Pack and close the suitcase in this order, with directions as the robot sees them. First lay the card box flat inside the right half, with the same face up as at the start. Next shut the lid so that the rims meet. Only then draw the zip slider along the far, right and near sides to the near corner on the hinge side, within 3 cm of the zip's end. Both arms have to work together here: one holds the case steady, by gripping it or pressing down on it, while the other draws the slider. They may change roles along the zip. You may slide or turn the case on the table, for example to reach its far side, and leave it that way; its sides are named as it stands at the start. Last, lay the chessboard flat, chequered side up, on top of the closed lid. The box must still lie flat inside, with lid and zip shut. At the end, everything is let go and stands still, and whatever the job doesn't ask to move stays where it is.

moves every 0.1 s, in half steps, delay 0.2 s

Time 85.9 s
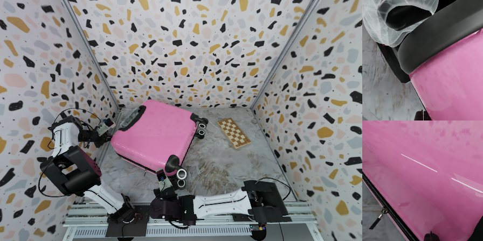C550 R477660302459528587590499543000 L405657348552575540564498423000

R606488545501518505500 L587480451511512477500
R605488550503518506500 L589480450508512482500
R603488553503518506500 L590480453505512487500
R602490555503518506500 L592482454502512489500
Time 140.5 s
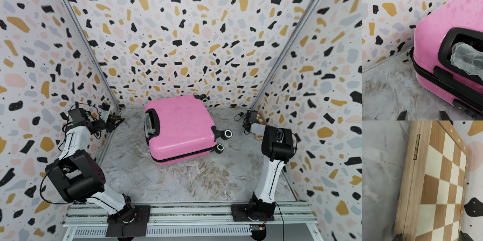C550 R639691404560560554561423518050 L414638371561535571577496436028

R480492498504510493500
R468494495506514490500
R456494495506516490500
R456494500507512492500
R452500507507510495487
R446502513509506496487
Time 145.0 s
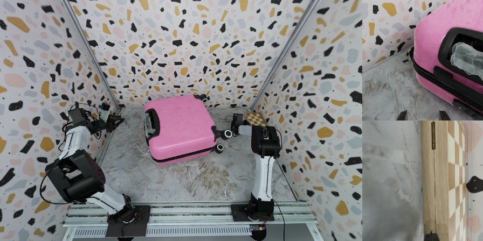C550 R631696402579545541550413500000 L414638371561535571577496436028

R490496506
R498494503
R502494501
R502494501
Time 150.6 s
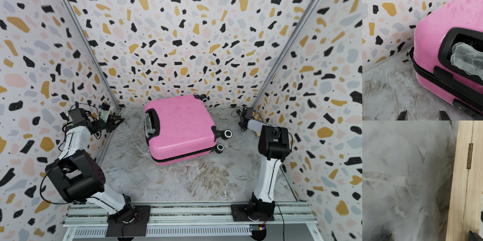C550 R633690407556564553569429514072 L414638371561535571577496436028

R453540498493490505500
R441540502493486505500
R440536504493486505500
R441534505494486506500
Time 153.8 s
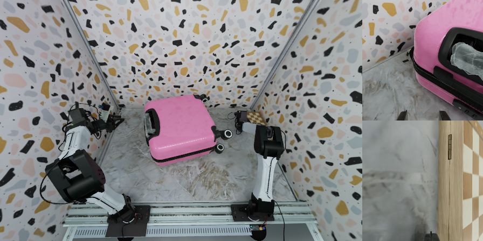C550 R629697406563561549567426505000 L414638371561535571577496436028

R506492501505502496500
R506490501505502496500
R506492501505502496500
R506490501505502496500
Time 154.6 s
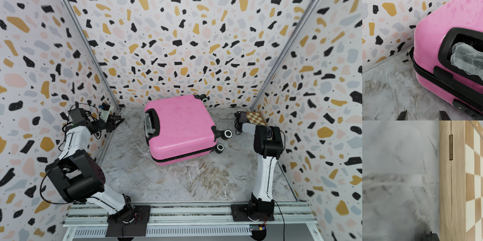C550 R630698406564559549567426503000 L414638371561535571577496436028

R502494501
R500494500
R500494500
R499496502
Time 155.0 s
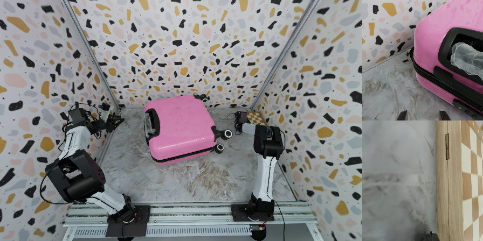C550 R630698406565558549566425502000 L414638371561535571577496436028

R500496500
R499496502
R499496502
R499496502
R500496500
R500496500
R508494502
R515494502
R521496500
R521496503
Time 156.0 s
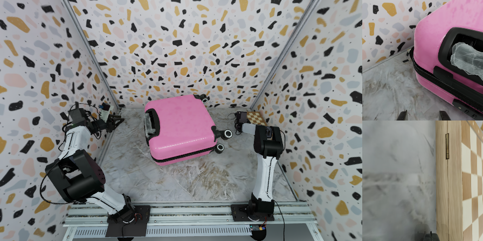C550 R631698406565558549566425502000 L414638371561535571577496436028

R513496505
R509496508503496502500
R509496508503496502500
R510496506
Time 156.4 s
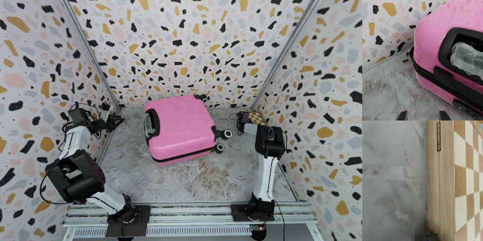C550 R634698405566558548565424502000 L414638371561535571577496436028

R516498505
R520498502
R520496502
R519496499
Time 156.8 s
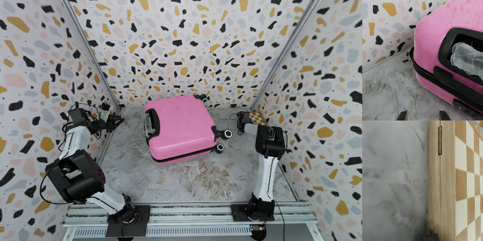C550 R634698406564558549566425504000 L414638371561535571577496436028

R519496499
R519496499
R520496498
R519496499
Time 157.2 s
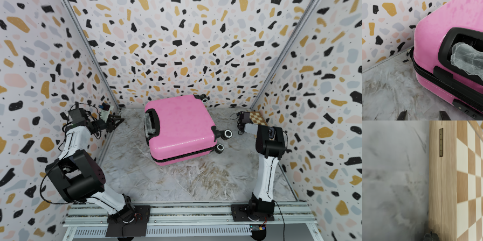C550 R634698406564559550566425504000 L414638371561535571577496436028

R519496499
R518496497
R518494497504504498500
R518496497504504498500
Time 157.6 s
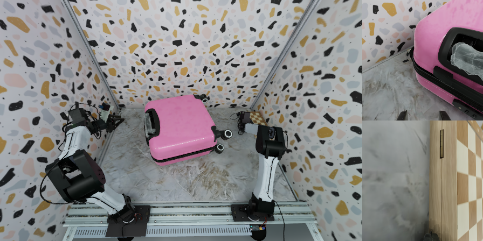C550 R634698407563559551567426504000 L414638371561535571577496436028

R516496496502506497500
R516494496501506498500
R516494496501506498500
R515494495
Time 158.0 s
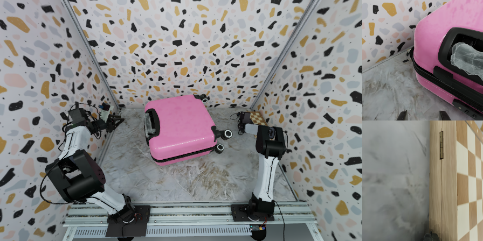C550 R634698407562559552567426504000 L414638371561535571577496436028

R515494495
R515494495
R515496495
R515494495
R515502495
R513510494
R507514500500504496514
R501516503502504497509
R496520507501502494513
R495530504499504495506
R494530506498502496514
R493532505495502497511
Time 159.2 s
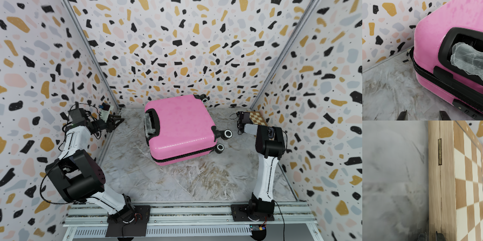C550 R633697409563556554566425502011 L414638371561535571577496436028

R499524502493500500516
R506520497492500502510
R513512494491500504515
R519506491490500506511
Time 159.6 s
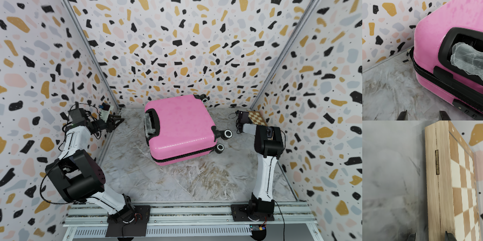C550 R632695411563553556565424499028 L414638371561535571577496436028

R520510489490500506507
R523516484488502505500
R505516487488500505500
R474516497488494505500
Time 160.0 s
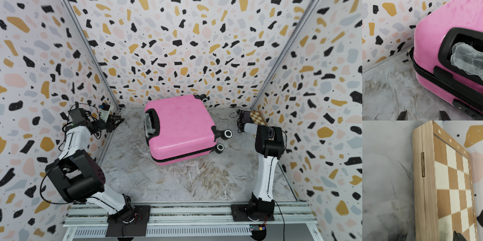C550 R636694411563553556565424498040 L414638371561535571577496436028

R474516497488494505500
R474516497486494504500
R474516497489494503500
R476516498489494503500
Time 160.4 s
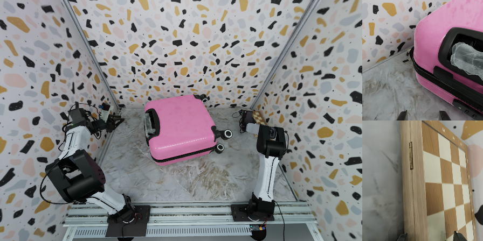C550 R638694411564554555566425497041 L414638371561535571577496436028

R476516498492494502500
R476514498492494502500
R478514499494494503500
R480514498495496504500
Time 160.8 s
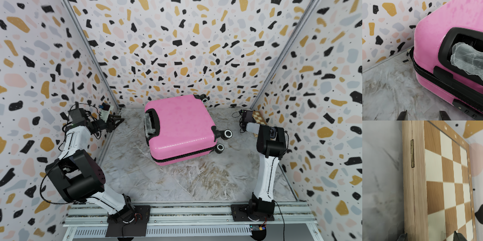C550 R638694410564555554566425499041 L414638371561535571577496436028

R482514499495496504500
R484514500495494504500
R487514499496496502500
R488512500498496503500
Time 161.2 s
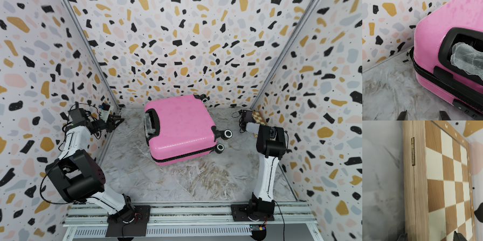C550 R638694410565555553565424499041 L414638371561535571577496436028

R488512500498496503500
R488512500498496503500
R490512501
R490512501
R491512499
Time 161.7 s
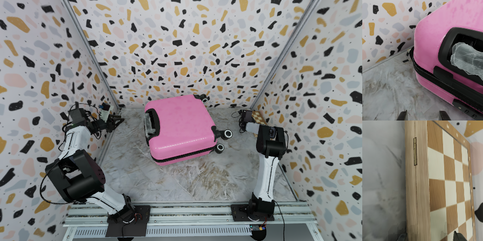C550 R637694410564555553565424500041 L414638371561535571577496436028

R493512500
R494512499
R496512500
R496512500
R496510500
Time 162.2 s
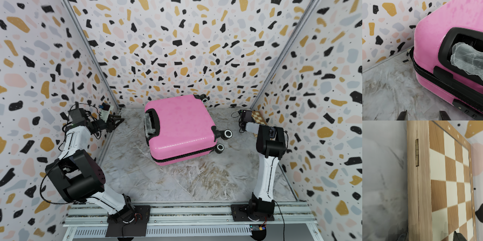C550 R637694410564555553565424500041 L414638371561535571577496436028

R496510500
R496510500
R496510500
R496510500
R496510500
R496510500
R489496496
R482482494
R478466490497496501500
R482450487
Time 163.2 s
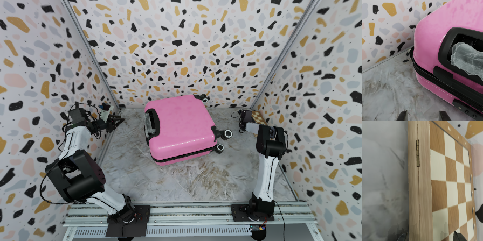C550 R636694410563556554566425501040 L414638371561535571577496436028

R501436475497492494506
R521418468495486488506
R539406460495476481510
R552392463497470477507
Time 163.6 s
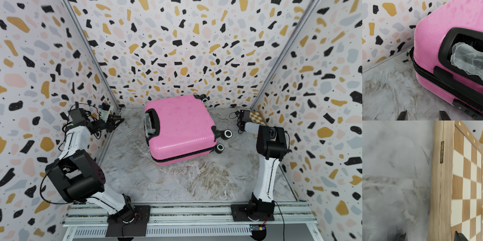C550 R629694406557562554568428512044 L414638371561535571577496436028

R569384469500466472510
R575378479504464470506
R576378489507460467509
R577384492508458466506
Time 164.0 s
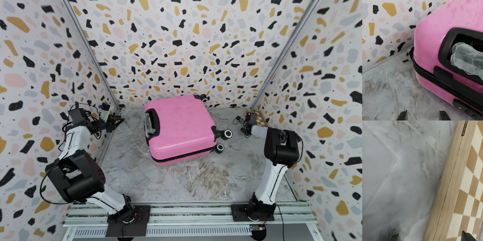C550 R631692395547570554563431535056 L414638371561535571577496436028

R579394491507458465508
R584400491508456463505
R589406487509456461507
R590412481507456460505
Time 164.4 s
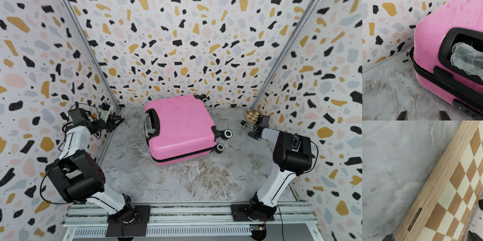C550 R637689388536573557549433555066 L414638371561535571577496436028

R596416475506456457507
R611420465507460453505
R598424471509462457505
R581428480510462459500
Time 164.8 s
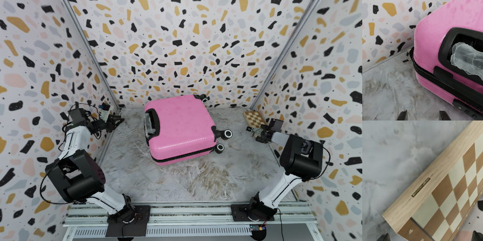C550 R645689381525576561530435569075 L414638371561535571577496436028

R569436505512472463500
R564442521515482467500
R560448535517492471500
R565456543518500473500
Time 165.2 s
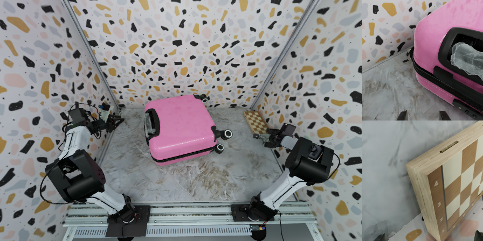C550 R651689375518576562513435575078 L414638371561535571577496436028

R569452540518506473500
R574446543521508473500
R574450541518510473500
R573454542518510473500
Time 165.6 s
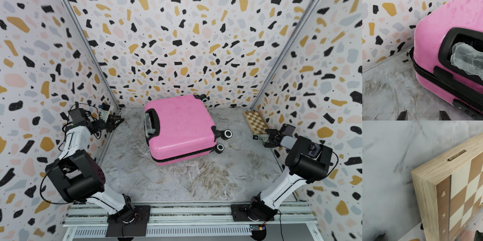C550 R651692376514576563507436576078 L414638371561535571577496436028

R569454536517510475500
R565460531516512477500
R564464528513512478500
R565468531513512478500
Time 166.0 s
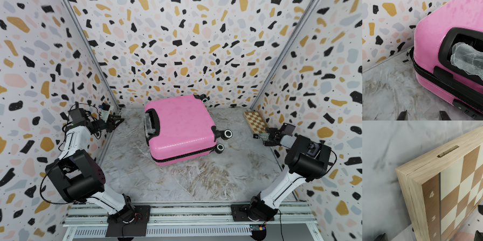C550 R652692379515574565506434574078 L414638371561535571577496436028

R566472529510512478500
R563472523510512478500
R560472516509512480500
R556472512507512481500
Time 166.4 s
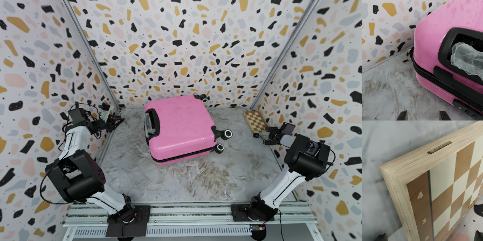C550 R654691382516573567505432573078 L414638371561535571577496436028

R556472512507512481500
R556474512507512481500
R556472512507512481500
R551474509507512481500
R544474505506510485500
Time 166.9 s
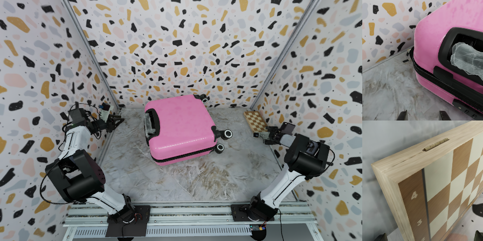C550 R655691383517572567504431573078 L414638371561535571577496436028

R532474505507508488500
R521474508508504491500
R509474512508502493500
R503478511506500497500
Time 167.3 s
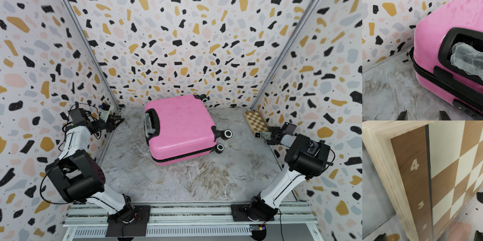C550 R660691382524571566504431573078 L414638371561535571577496436028

R499484509
R497488505
R494492503
R495494501
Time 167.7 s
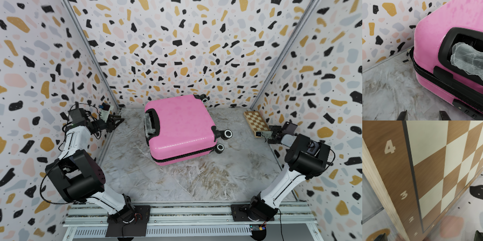C550 R662689383526569567503430571078 L414638371561535571577496436028

R496494500
R496494500
R496494500
R496494500
R498494499
R498496499
R498496499
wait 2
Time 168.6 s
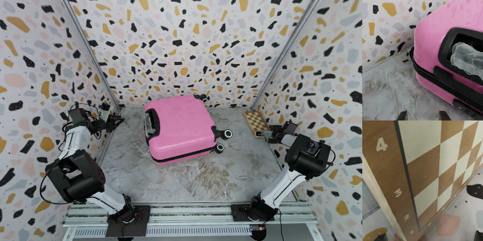C550 R662688384526568568503429570078 L414638371561535571577496436028

R497504498
R497504498
R499504497
R505512496
R511522497
R511530502
R514538504
R517544507
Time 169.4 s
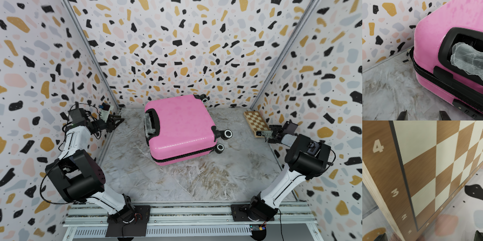C550 R661688384526568568503429570078 L414638371561535571577496436028

R516550512
R514542513
R513530517
R511522520
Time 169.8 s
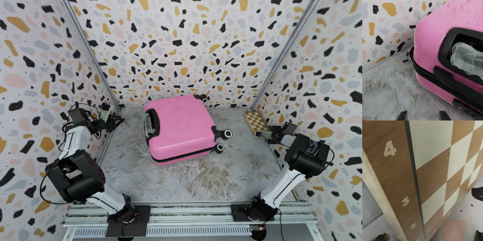C550 R662691384525569568503429570078 L414638371561535571577496436028

R511522520
R508526521
R508530518
R505530515
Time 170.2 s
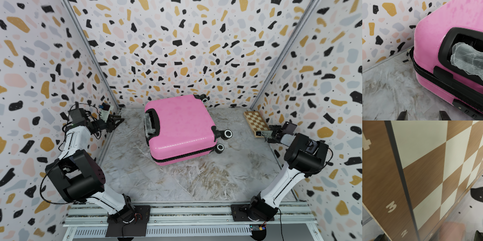C550 R663691386526568569503428570078 L414638371561535571577496436028

R503530511
R502530508
R502528508
R502530508
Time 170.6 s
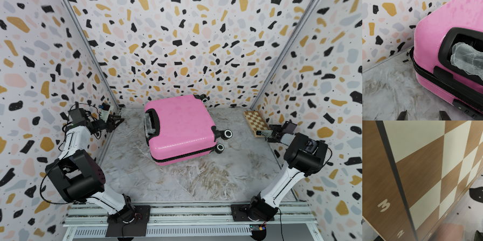C550 R664691387526568569503428569078 L414638371561535571577496436028

R500526504
R499516502
R503508499
R502508497
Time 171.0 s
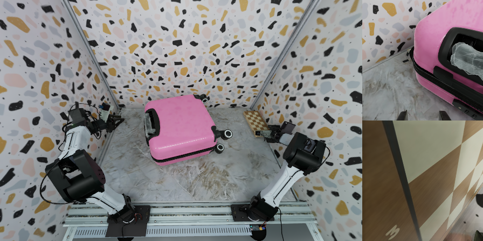C550 R664694388525568569504428570078 L414638371561535571577496436028

R502508497
R500508496
R500508496
R500508496
